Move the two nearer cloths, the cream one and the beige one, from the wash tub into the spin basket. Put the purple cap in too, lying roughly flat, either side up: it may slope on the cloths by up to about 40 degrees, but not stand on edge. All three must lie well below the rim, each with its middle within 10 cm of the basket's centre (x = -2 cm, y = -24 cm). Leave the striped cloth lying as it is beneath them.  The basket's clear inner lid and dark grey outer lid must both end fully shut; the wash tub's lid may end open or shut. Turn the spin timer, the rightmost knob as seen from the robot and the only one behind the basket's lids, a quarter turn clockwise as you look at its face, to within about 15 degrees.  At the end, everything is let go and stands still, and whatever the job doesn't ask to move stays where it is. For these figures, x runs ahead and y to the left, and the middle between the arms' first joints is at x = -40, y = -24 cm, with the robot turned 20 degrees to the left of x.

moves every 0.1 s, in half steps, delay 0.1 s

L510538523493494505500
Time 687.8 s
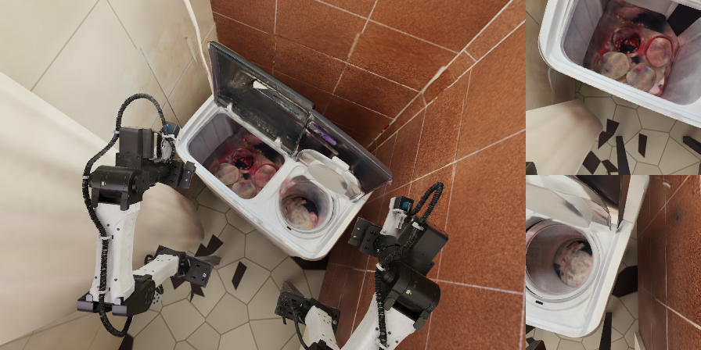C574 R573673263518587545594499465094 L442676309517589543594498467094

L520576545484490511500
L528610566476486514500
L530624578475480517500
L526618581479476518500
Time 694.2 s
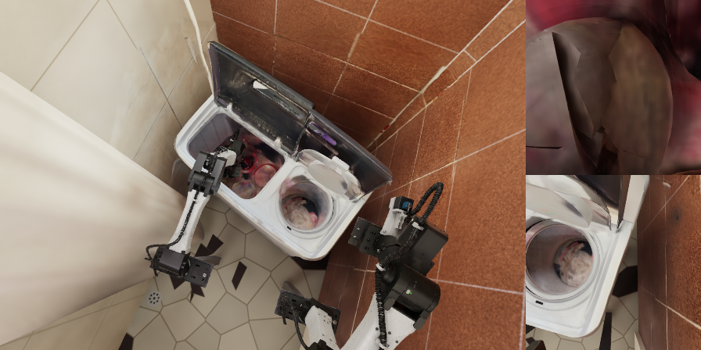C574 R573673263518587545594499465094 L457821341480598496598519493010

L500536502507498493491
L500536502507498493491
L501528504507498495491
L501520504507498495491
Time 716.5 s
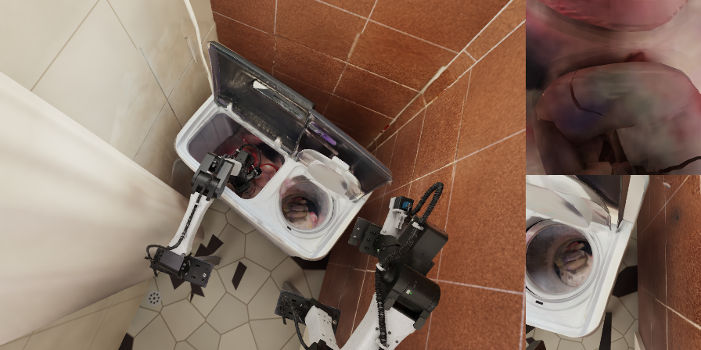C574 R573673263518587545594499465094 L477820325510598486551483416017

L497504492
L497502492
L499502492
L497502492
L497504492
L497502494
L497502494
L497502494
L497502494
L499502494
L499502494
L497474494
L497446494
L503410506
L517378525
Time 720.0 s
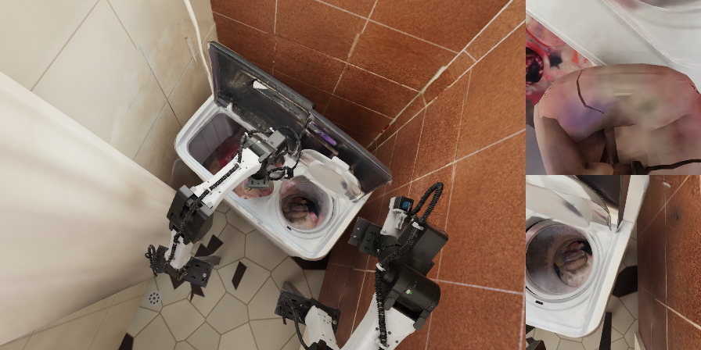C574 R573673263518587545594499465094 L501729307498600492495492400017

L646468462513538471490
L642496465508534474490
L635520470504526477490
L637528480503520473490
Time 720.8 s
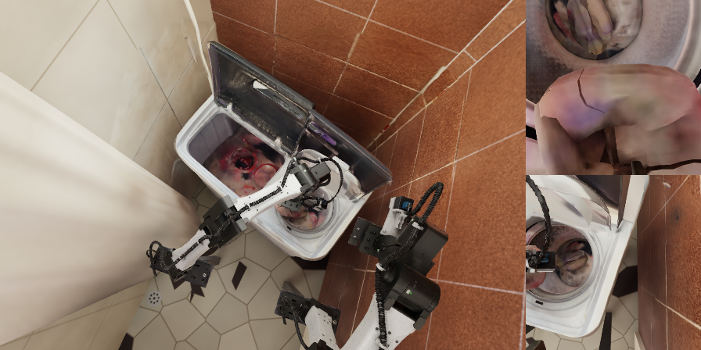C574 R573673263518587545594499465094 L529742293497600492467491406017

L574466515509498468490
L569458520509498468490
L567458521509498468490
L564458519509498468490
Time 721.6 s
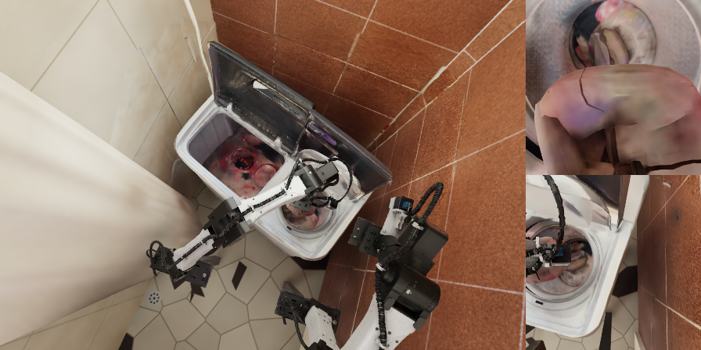C574 R573673263518587545594499465094 L538739295510599495467499406017

L502494500
L500494498
L498494500
L498496500
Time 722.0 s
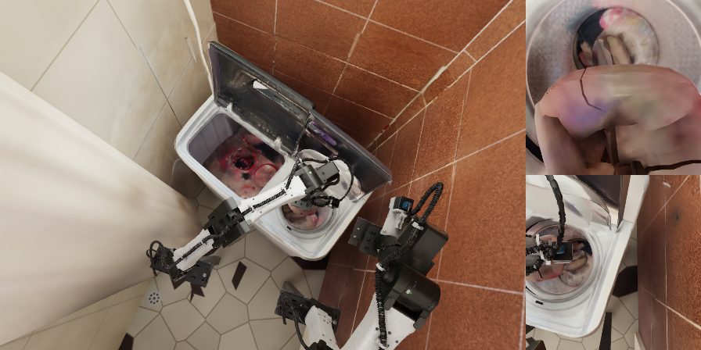C574 R573673263518587545594499465094 L538739295510599495467499406016

L498496500
L498496500
L498496500
L498496500
L500496500
L500496500
L498496500
L498498498
L496500499
L496500499
L496500499
L496500499
hold
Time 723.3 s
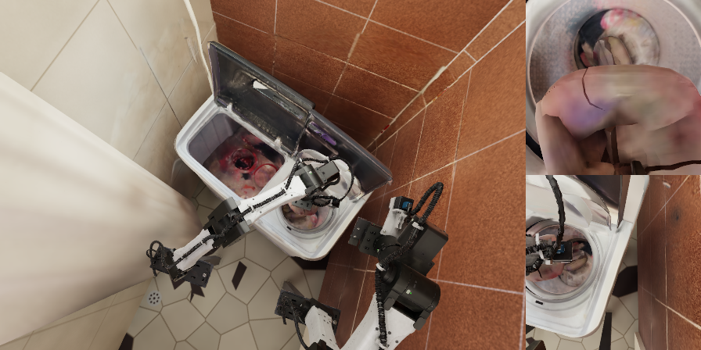C574 R573673263518587545594499465094 L538738295511599495467499406016

hold
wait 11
L498532502
L499562504
L501600506
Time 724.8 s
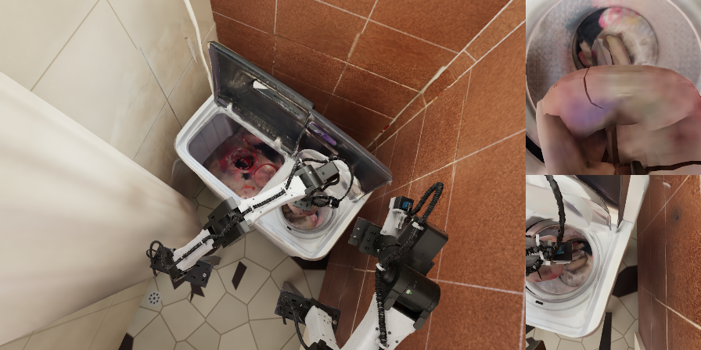C574 R573673263518587545594499465094 L537741294508599494467497406016

L510618512503500495490
L519632517505500491490
L522648519505500491490
L519666517505500493490
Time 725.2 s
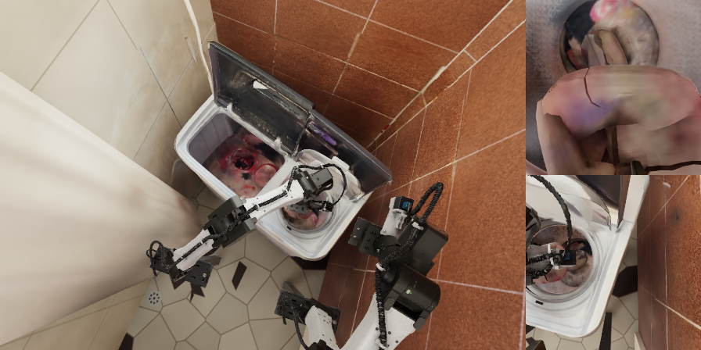C574 R573673263518587545594499465094 L537754294510599495467498406016

L512680512
L508682509
L508676511
L508654511
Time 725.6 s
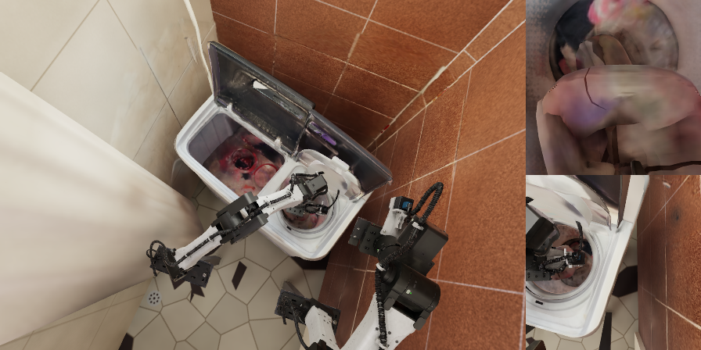C574 R573673263518587545594499465094 L537777295509599494467498406016

L504636509
L501616506
L501604506
L499582506
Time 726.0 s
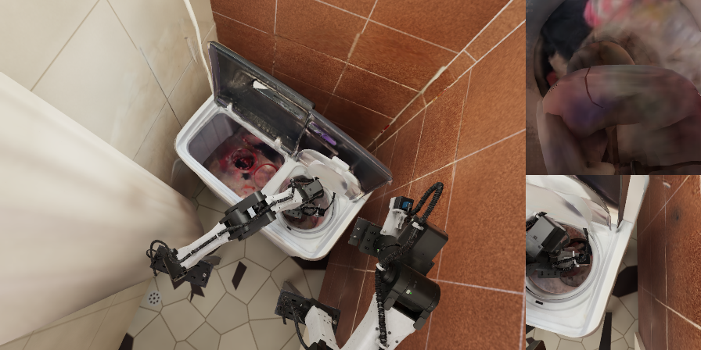C574 R573673263518587545594499465094 L538791295511599495467499406016

L499562506
L503542508
L503536508
L501536506500500500528
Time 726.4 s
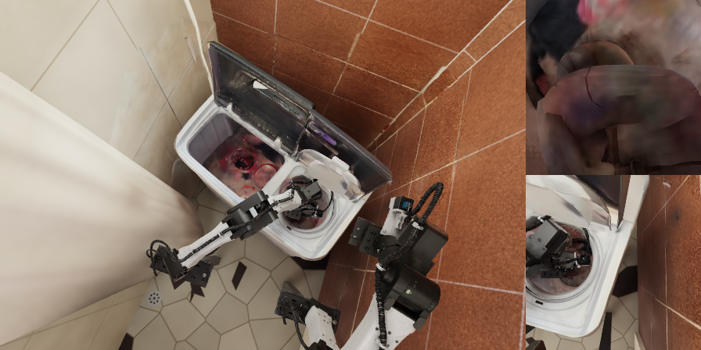C574 R573673263518587545594499465094 L538794295511599495467499406016

L499536506500500500528
L496534503500500502522
L491530497
L489524494
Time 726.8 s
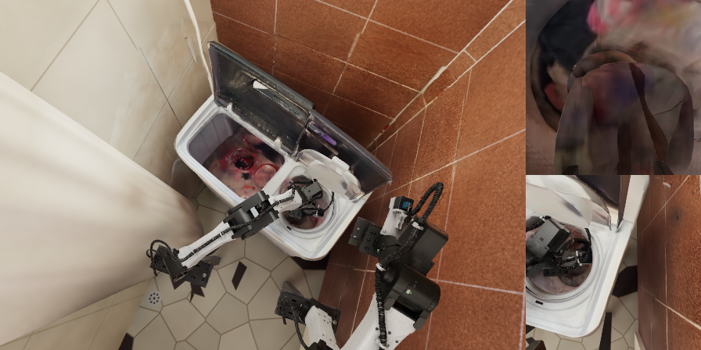C574 R573673263518587545594499465094 L539797296512599496467500406042

L494512499
L496502501
L496502501
L496502499
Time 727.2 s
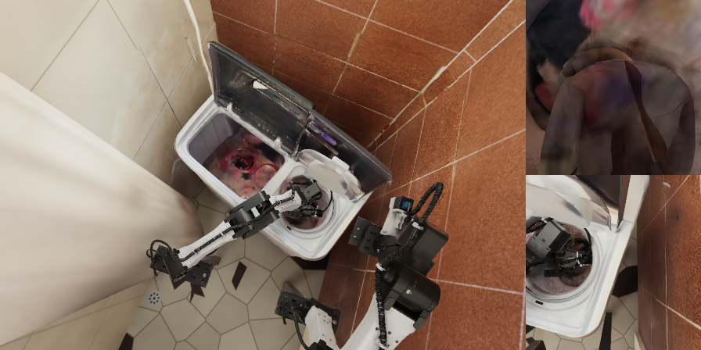C574 R573673263518587545594499465094 L538798295511599496467499406042

L496502499
L496502499
L496502501
L496502501
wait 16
L500462498
L500424498
L498380498
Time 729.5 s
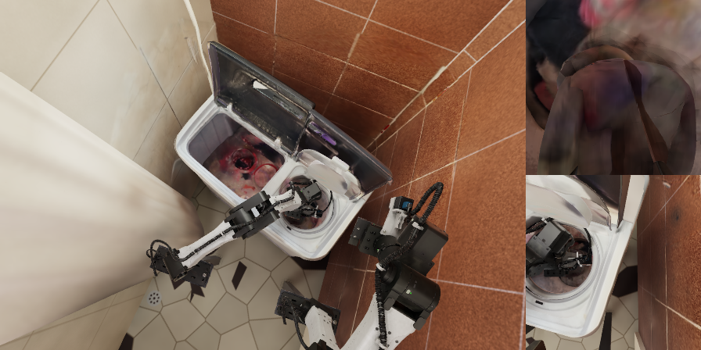C574 R573673263518587545594499465094 L538798295510599495467499406042

L502338500
L507308505
L509300505503500493500
L502306502
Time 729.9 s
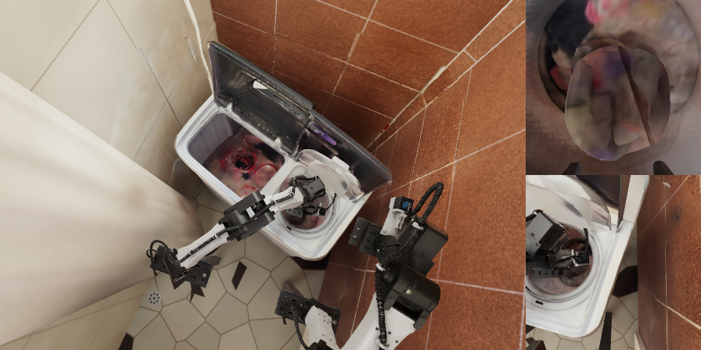C574 R573673263518587545594499465094 L538778295509599495467499406042

L502310500
R527500528497486492460 L488312500499494494500
R555500555495474485460 L471310499501488492500
R579502581494464479474 L439318499498474488500
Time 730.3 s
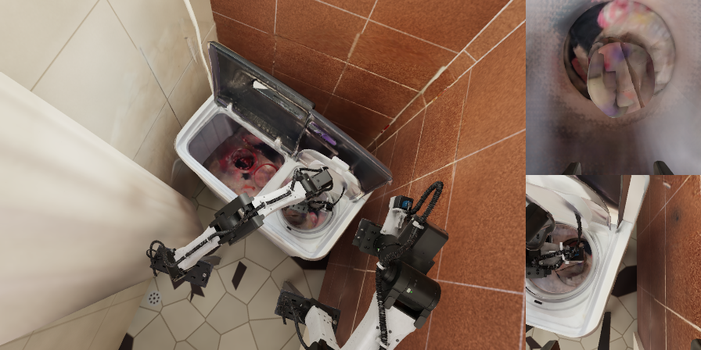C574 R575673266518588544595497469055 L538755295510599495467499406042

R589504590495456474495 L418328506499460484500
R587504590497452474500 L398346510497448482500
R585504589499450474500 L398362508494442479500
R583514589502448475500 L407376504495442474506
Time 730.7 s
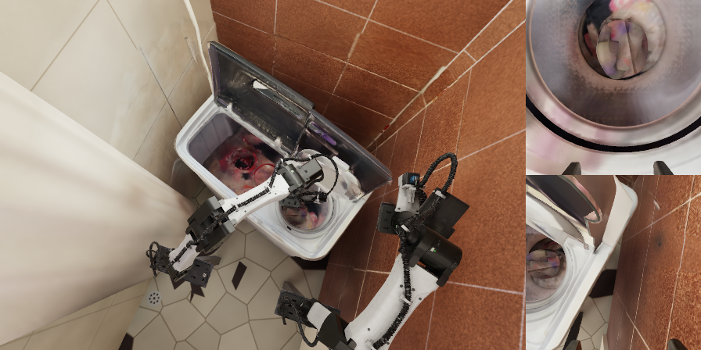C574 R590677279518589542598486487051 L524733299516599500486502401042

R582524587502448477500 L415384501497444470506
R577536588500446480500 L423390503500446467510
R571542591501444482500 L430394508506446462508
R555552592503438485500 L435402512507448460513
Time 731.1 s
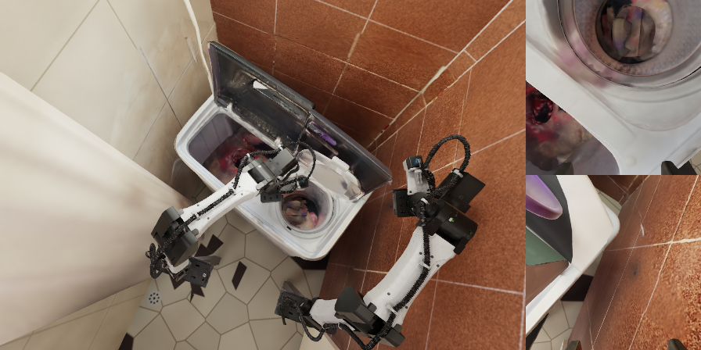C574 R602684291516589543597478511051 L508718300524597506512503401055

R540560588504434489500 L439406513511448457510
R517564582505432495500 L449408519514450455515
R502564579506430499500 L453410523516452452510
R483566574509430505500 L454410524518452452515
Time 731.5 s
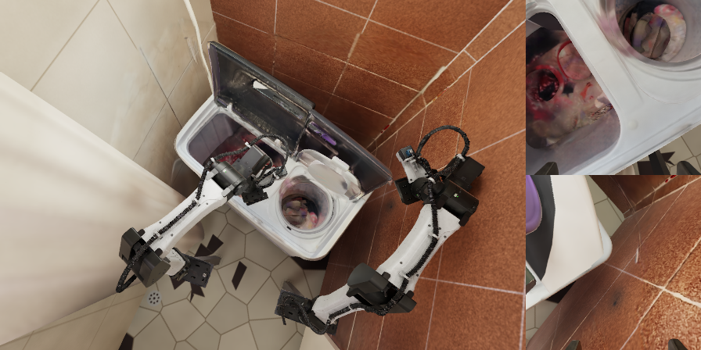C574 R608696303506589544589475539051 L496708302533593517536504407074

R469570568510430508500 L452410527520452452511
R468550546508448511500 L452408525520452452516
R474526527508466509500 L452406527522454451511
R478506512505480507500 L475426521517468460505
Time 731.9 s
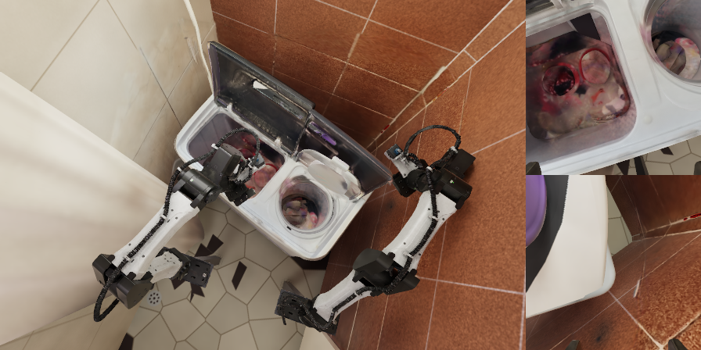C574 R607705310493588546577475559051 L485698305540586532558503419094

R481498505505486507500 L496446513515482469500
R484498503503490508500 L514464508510492476500
R484498503503492508500 L513472506509496480500
R486502502501494506500 L513472506511496480500
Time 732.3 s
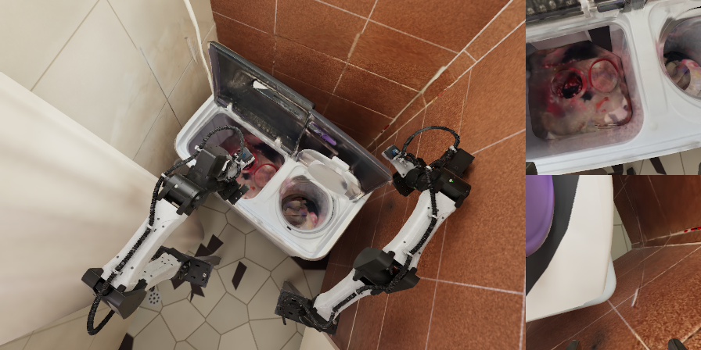C574 R606703311491587549574473562051 L482695306542583537563502423094

R490508500499498506500 L513470506511496482500
R496508499 L511470506511498484500
R498508498 L509470506510498486500
R500508498 L507482507506500491500
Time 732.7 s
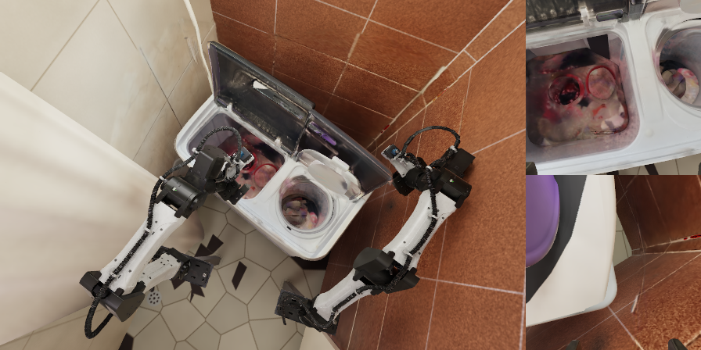C574 R604704311488586549574475563051 L484692307547579540564500424094

R500504498 L503496504
hold
L498504500
hold
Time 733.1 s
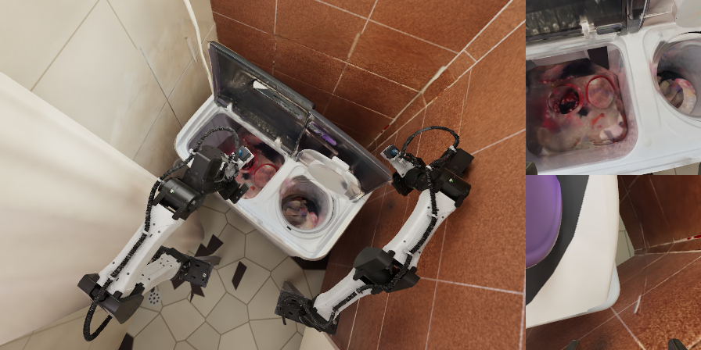C574 R604704311488587548574476563051 L484691307549577541565499424094

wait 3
R486522502494500511500
R471544509490498522500
R456554504488498535500
R445554498485498543500
R443530488487498543500
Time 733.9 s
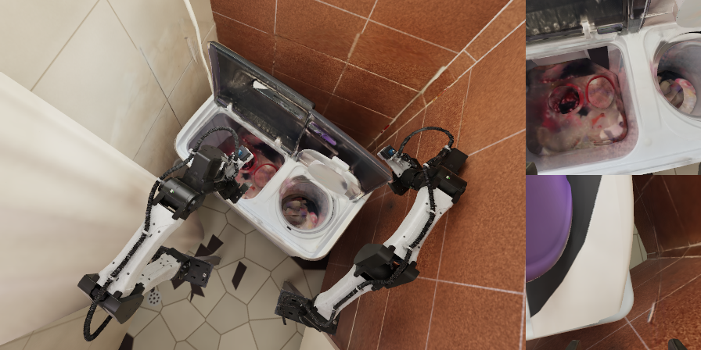C574 R600711312477587544575487565051 L484692307549577541565499424094

R446514483489500541500
R450500482492500536500
R450492480494500534500
R463492486494500525500
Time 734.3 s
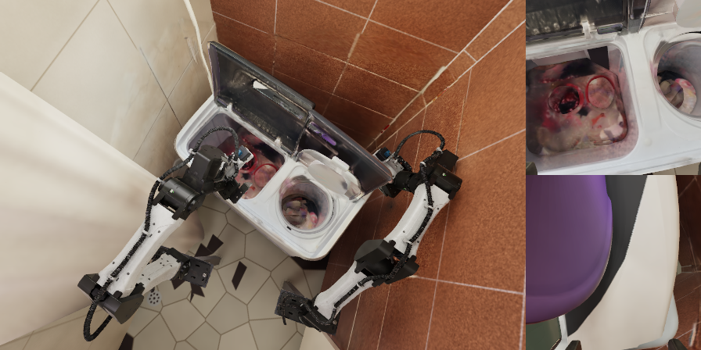C574 R594713310464584540575501566051 L484692307549577541565499424094

R472496489495500519500
R478498492497500515500
R485498495496500511500
R487500494496500511500
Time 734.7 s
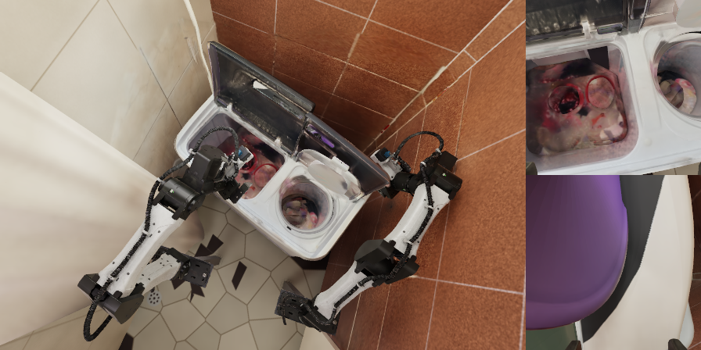C574 R592713309460583539575505566051 L484692307549577541565499424094

R487500494495500509500
R491500495497500507500
R493498497
hold
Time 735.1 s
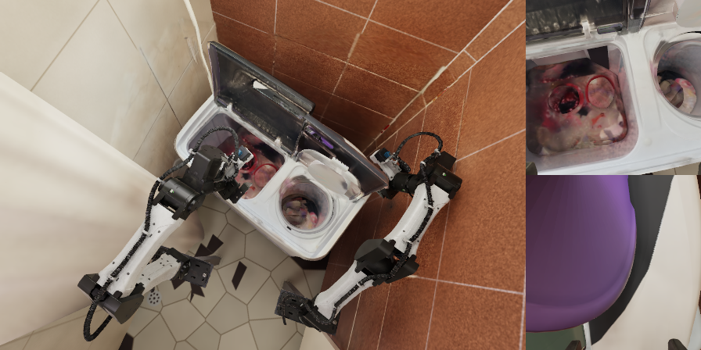C574 R591713308457582538575509566051 L484692307549577541565499424094

hold
hold
hold
hold
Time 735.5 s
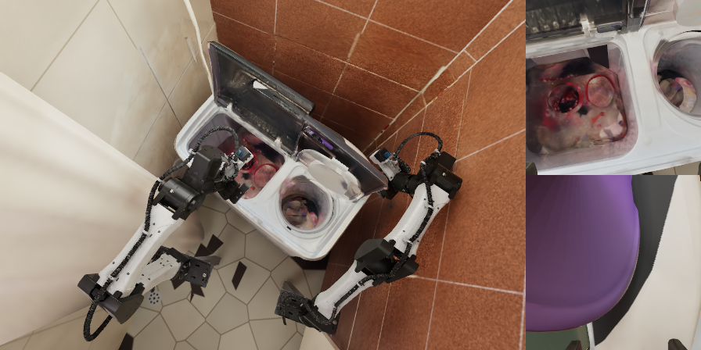C574 R590713308456582538574510566051 L484692307549577540565499424094

hold
R495500507505496505500
R486500513510492508500
R478500516515488514500
R473500517519484515500
R473498517521482513500
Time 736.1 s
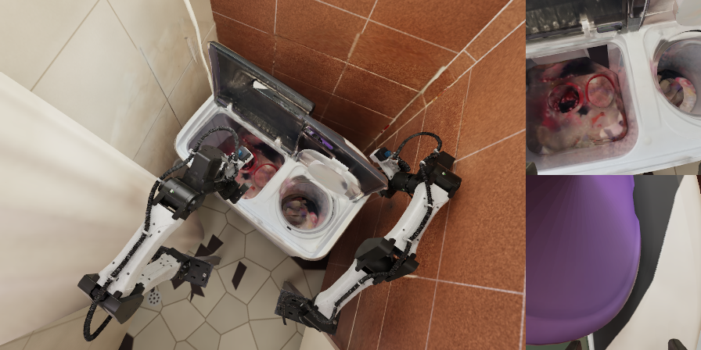C574 R588712310451577540572511568051 L484692307549577540565499424094

R473500517522480512500
R475500517524480512500
R475500519524480512500
R475500519526480510500
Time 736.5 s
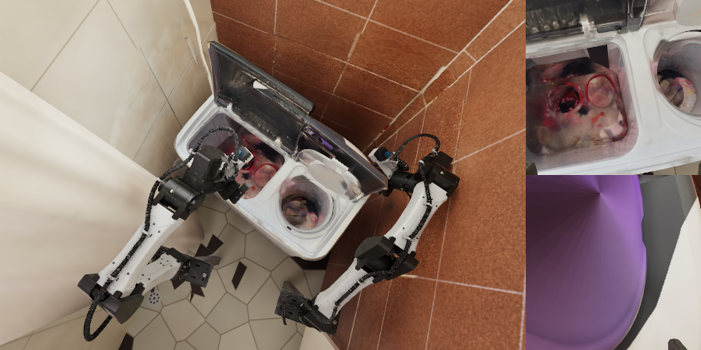C574 R585711313443569544567508574051 L484692307549577540565499424094

R475500519526480510500
R480498514521484506500
R485500509515488503500
R491502506510492500500
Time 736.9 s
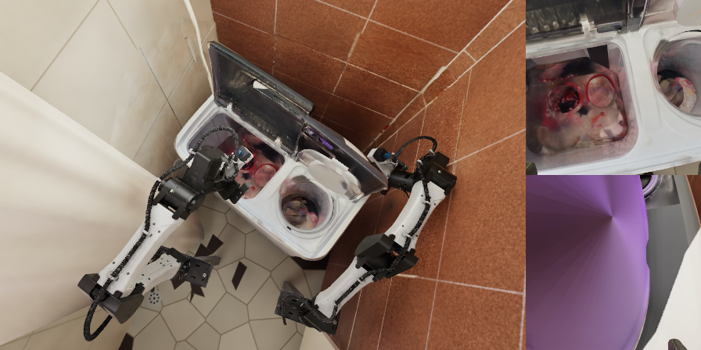C574 R583711314438563546562504578051 L484692307549577540565499424094

R492502503506494499500
R492504503506494499500
R492504503504494499500
R494504501
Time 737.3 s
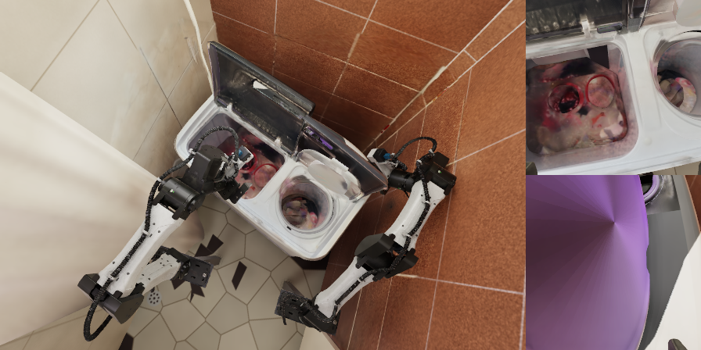C574 R583710315437562547561502579051 L484692307549577541565499424094

R494506501
R498504500
hold
hold
